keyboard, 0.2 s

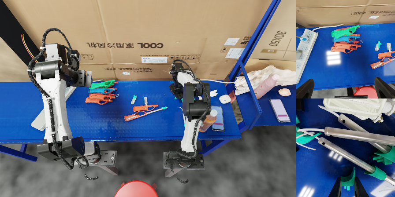R 200 931 533, 11 99 5, 58 -2 -82, 19. L -290 639 442, 3 88 47, 100 -2 -3, 94. Camera 951, 2 88 48, 100 -2 0

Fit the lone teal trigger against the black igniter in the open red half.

R> a20 r29 s11 e2 x5
